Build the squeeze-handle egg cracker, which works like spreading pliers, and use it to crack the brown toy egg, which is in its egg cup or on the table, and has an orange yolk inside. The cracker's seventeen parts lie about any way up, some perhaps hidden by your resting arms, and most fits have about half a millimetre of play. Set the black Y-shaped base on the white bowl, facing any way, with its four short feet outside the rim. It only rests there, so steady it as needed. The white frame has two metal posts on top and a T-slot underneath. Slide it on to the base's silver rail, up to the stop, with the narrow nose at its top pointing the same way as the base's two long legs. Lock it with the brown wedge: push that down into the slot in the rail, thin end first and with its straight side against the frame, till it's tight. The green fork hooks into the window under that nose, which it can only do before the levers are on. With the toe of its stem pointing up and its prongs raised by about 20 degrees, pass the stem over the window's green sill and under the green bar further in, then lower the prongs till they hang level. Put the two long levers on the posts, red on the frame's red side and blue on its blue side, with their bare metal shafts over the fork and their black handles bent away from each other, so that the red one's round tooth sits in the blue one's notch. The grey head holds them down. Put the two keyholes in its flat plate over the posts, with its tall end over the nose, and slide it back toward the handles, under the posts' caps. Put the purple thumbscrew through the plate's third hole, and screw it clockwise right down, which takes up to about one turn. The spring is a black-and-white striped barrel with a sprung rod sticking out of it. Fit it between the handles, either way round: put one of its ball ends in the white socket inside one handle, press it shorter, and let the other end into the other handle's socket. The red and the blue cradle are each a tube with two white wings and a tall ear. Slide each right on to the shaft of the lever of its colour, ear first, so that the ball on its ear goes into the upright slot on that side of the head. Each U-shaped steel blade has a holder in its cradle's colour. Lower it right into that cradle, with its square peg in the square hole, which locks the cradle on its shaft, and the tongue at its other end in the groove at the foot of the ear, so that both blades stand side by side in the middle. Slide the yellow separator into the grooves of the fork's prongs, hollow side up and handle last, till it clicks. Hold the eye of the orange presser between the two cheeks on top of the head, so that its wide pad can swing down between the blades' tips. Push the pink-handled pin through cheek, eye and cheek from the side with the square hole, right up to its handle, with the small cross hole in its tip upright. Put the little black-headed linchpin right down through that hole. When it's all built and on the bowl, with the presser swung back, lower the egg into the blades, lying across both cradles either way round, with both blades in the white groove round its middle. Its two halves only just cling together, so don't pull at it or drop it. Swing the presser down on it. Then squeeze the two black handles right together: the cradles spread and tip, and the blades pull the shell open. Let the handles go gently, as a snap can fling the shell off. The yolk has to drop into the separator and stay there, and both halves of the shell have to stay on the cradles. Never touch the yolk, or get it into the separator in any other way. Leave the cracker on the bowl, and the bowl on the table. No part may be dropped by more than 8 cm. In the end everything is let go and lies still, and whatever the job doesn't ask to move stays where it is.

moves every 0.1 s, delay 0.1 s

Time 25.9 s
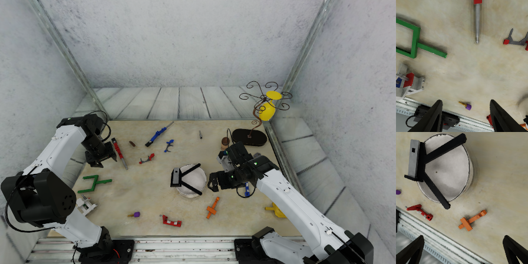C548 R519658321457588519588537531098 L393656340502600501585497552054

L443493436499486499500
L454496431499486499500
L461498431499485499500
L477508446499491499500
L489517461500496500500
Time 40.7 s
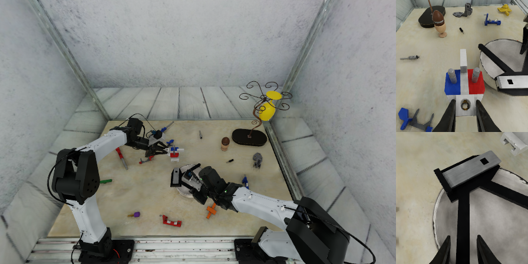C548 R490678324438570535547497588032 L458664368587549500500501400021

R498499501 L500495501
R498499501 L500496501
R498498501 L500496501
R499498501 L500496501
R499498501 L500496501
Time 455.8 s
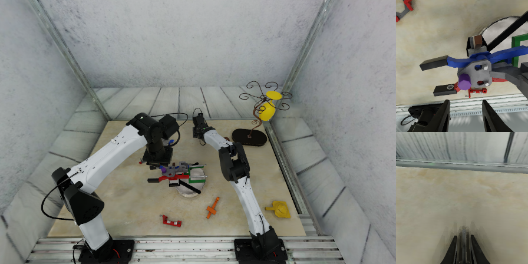C548 R503692428494567574599498510008 L459645333502600504599498486036

R498497500
R498497500
R498497500
R499497500
R499497500
R499498500
R499497500
R499497501
R499497500
R499497500
R499498500
R499498500
R499498500
R499498500
R499498500
R499498500
R499498500
R500498500
R500498500
hold
R500498500
R500498500
hold
R500498500
R500498500501500500539
R500498500501500500539
R501490491500500499524
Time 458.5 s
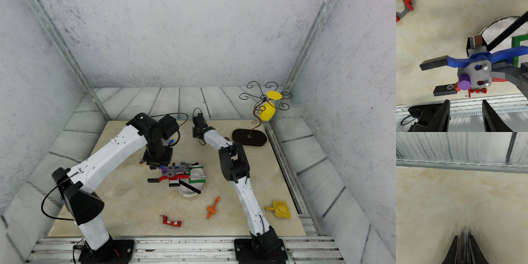C548 R503692428492567574599499511026 L459645333502600504599498486036

R501482482
R502471476
R502454477504501501500
R499447478505501502500
R498449478506501502500
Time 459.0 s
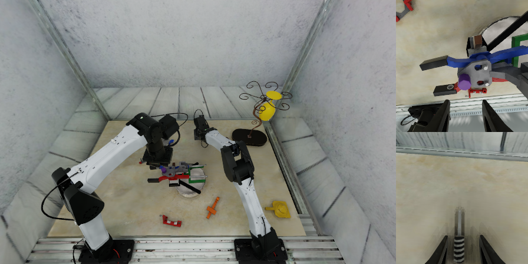C548 R505690420494570571599498511038 L459645333502600504599498486036

R497463485505501502500
R499478492504502501500
R500488498503502501500
R501493498502502500500
R501493498502502500500
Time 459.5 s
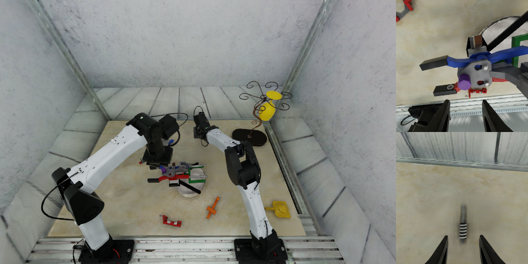C548 R504680416492568573599498513038 L459645333502600504599498486036

R501493498502502500500
R501493498502502500500
R501493498502502500500
R500492499502502501500
R499489500503502501500
R498488501503501502500
R498489501503501501500
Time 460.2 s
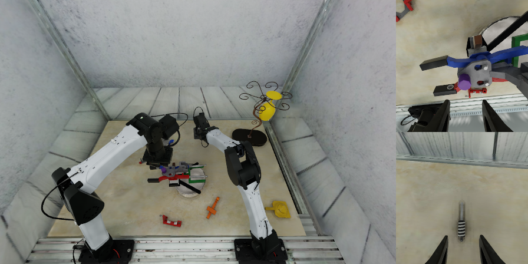C548 R505681415494569573599498511038 L459645333502600504599498486036

R499492502
R499493502
R498493501
R498493501
R498493501
R499493502
R498493501
R498493501
R499494501
R499494501
R499494501
R499494501
R499494501
R498505511
R498514519
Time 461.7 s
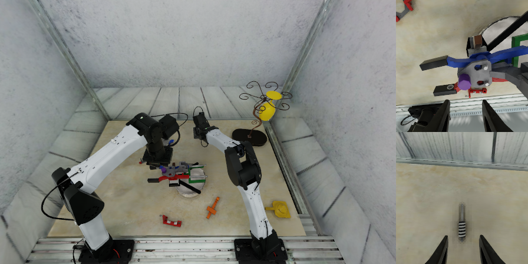C548 R505679415494568573599498511038 L459645333502600504599498486036

R497520523
R499531523
R500542517496499499500
R502543515496499498500
R503537514496499499500
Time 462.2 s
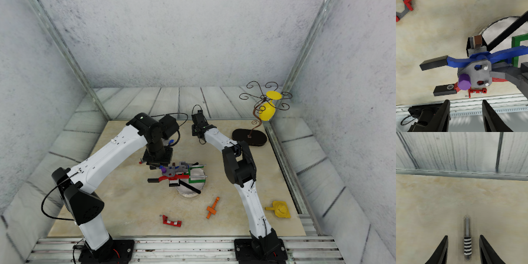C548 R502680422493564576599499510038 L459645333502600504599498486036

R503530512497499499500
R502527511497499499500
R502528509497498499500
R502530508496498499500
R503534507495498498500
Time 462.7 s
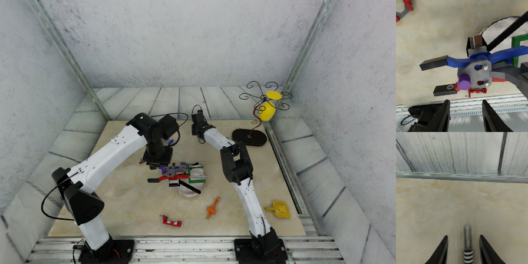C548 R502683426493563577600500510038 L459645333502600504599498486036

R503533508495498498500
R503531505495498498500
R504530501494498498500
R504529499494498498500
R504529499494498498500
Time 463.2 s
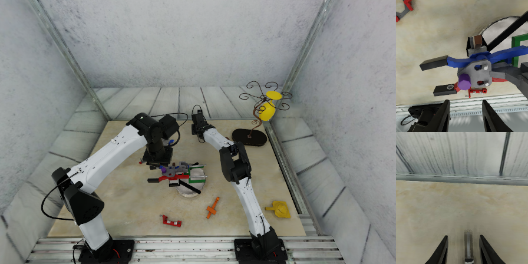C548 R502684428493562578600500509038 L459645333502600504599498486036

R504529499494498498500
R504529499494498498500
R504529499494498498500
R504527498494498498500
R503520497496499498500
R501507499
R498498500
